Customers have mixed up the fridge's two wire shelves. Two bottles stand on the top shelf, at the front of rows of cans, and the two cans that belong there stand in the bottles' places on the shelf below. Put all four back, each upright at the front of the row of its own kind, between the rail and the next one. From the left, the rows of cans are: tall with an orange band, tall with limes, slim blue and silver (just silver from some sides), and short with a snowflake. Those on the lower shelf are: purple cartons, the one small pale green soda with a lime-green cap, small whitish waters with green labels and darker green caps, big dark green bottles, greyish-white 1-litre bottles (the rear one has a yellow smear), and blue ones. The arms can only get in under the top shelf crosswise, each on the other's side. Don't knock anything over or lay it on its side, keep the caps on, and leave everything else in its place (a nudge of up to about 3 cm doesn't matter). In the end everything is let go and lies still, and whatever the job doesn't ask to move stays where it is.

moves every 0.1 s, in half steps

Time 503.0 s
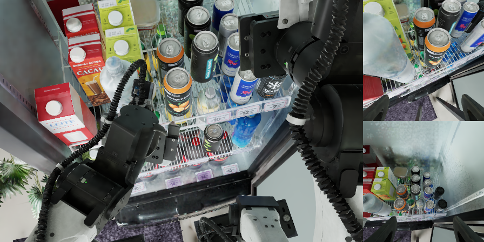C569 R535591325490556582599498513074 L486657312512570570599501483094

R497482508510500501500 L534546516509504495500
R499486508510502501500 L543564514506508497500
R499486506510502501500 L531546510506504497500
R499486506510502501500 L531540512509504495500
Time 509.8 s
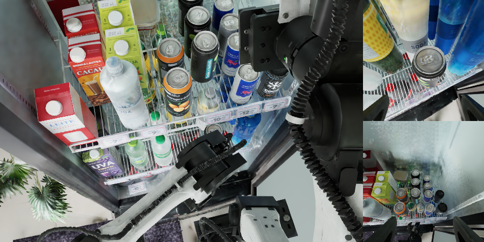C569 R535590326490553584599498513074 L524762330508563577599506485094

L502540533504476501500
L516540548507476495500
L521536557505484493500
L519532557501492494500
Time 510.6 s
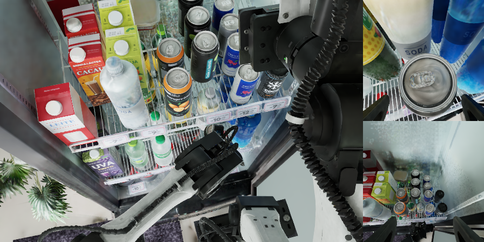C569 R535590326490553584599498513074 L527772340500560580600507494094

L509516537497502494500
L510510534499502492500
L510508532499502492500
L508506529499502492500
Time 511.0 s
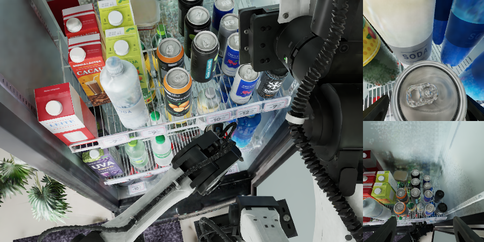C569 R535590326490553584599498513074 L527774343500560580600507495094

L511498526501502492500
L515488522504500488500
L516488518503500490500
L516488518503500490500
L514488518503500490500
L514488518503500490500
L514488518503500490500
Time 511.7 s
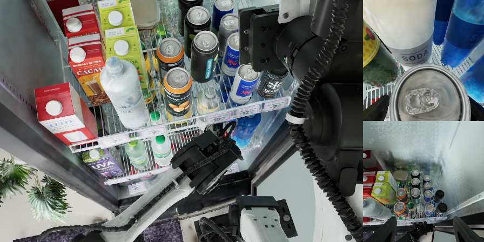C569 R535590326490553584599498513074 L528775344500560580600506495094

L514488518503500490500
L510490513501500492500
L505494511501500494500
L503496508
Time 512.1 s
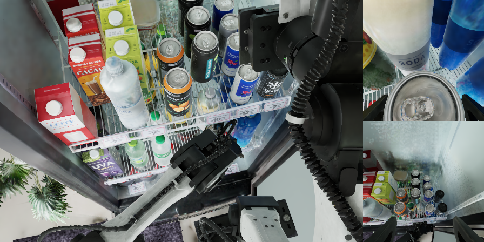C569 R535590326490553584599498513074 L529774346502560580600504495094

L503494506
L506494503
L504496501
L504494502
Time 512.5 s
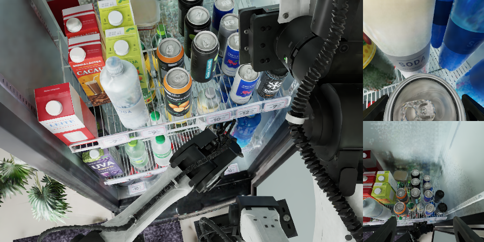C569 R535590326490553584599498513074 L529774346502560580600503495094

L504496502
L504496501
L502496500
L502496500
hold
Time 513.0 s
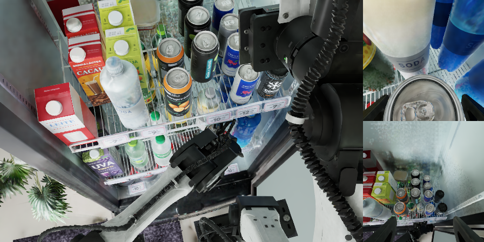C569 R535590326490553584599498513074 L529774346502559580600503495094

hold
hold
L500498500500500500460
L502498500500500500460
L502498500500500500460
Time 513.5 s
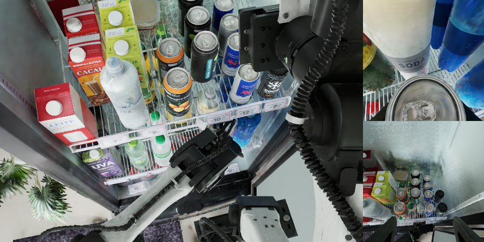C569 R535590326490553584599498513074 L529774346502559581600503495066

L502500500500502500460
L502500500500502500460
L502500500500502500460
L509484509504500497490
L516470518509498491490
L516470518509498491490
L516472518509498493490
L516472518509498493490
L516472518509498493490
L516472518509498493490
L516472518509498493490
L510470513507500495490
L507468509504500497490
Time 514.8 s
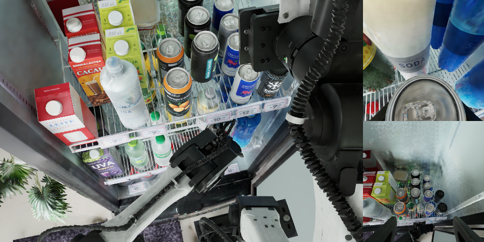C569 R535590326490553584599498513074 L529774346502559581600503495066

L503468504500500498490
L507468507
L511468511
L516468516
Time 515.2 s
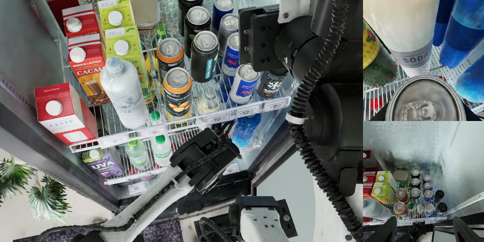C569 R535590326490553584599498513074 L527774344503561579600503494066

L516468518
L516468518
L516468518
L516468518506498497490
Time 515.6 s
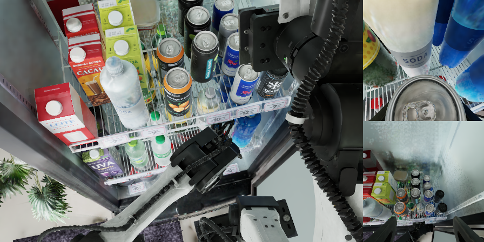C569 R535590326490553584599498513074 L528773344503561579600503494066

L514472518506498497490
L508480513506498497490
L501490508
L496498501
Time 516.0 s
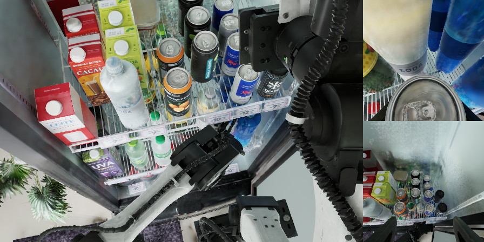C569 R535590326490553584599498513074 L530770346504560580600502494066

L496500501
hold
L499470504506500499490
L505440507510500497490
L527418491509514495490
L559400483511530491490
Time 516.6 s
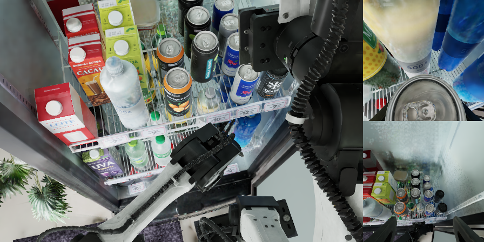C569 R535590326490553584599498513074 L528765344503560580600503494066

L577404467511544489490
L589420449511556489490
L575448451507550491490
L566464442504552497490
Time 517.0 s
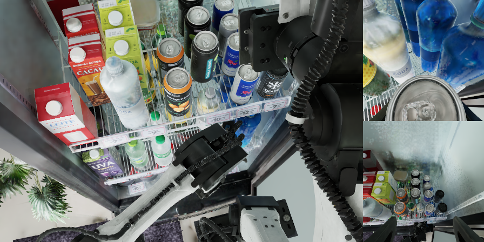C569 R535590326490553584599498513074 L536754338520557579597501475066

L561466435504554499490
L562458425506560499490
L575450421506566497490
L580442424507568495490
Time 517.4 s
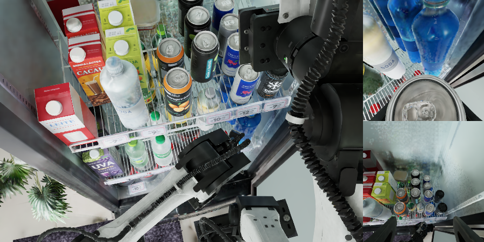C569 R535590326490553584599498513074 L539753327535561572589504454066

L580436428507570493490
L569430434503568494490
L556430437499568496490
L539414447490560499490
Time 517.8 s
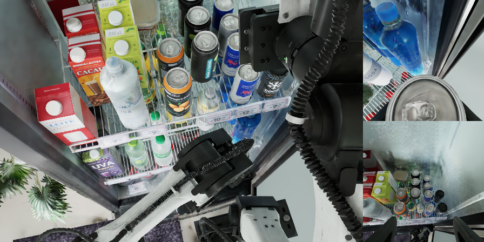C569 R535590326490553584599498513074 L545744319551562560574504432066

L526400455484552500490
L510384467484532502490
L501378476486514502490
L489382474490500503490
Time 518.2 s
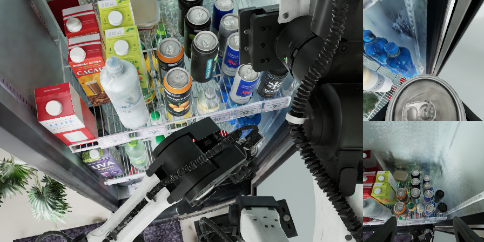C569 R535590326490553584599498513074 L547721318557563553567502426066

L477392473489490507490
L463404477487478508490
L454410478486472512490
L450406483488466513490
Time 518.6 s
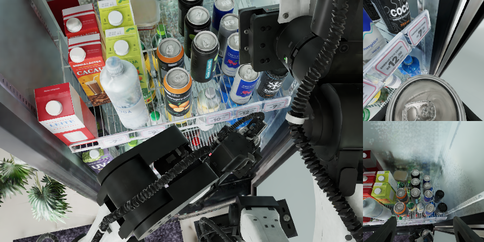C569 R535590326490553584599498513074 L543699317550563560575502434066

L443404487488460513490
L441400490491454511490
L440398492491452509490
L447402501493450507490
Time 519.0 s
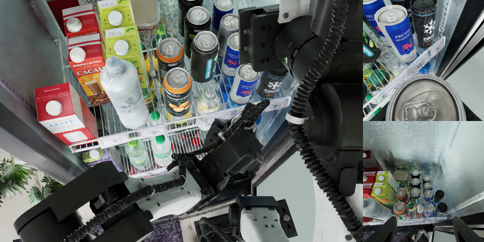C569 R535590326490553584599498513074 L535679316536563569588503452066

L456398511496450503490
L458404531500448502490
L454412543502448500490
L455442553502452502490
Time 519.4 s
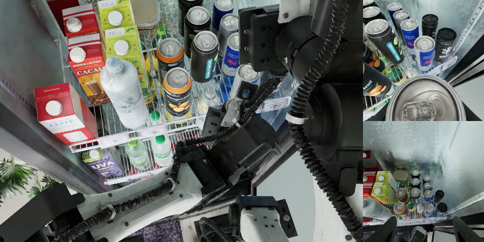C569 R535590326490553584599498513074 L530662320520560577597501474066

L461468550499460504490
L463484550499466506490
L475498539497476508490
L486506534497482508490
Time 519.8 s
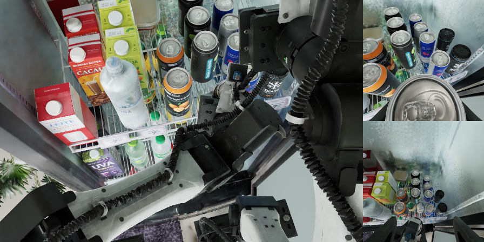C569 R535590326490553584599498513074 L526657326509558581599500488066

L492514531495486507490
L494514531495486507490
L496510534497486508490
L496508530497488508490
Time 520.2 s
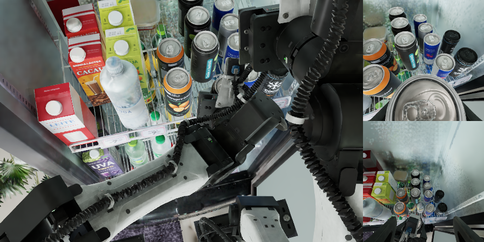C569 R535590326490553584599498513074 L525657328506559581600500493066

L503510521497494506490
L509512511498500504490
L511514505496502503490
L511514505496502503490
L511514505496502503490
L511514507496502503490
L511514507496502503490
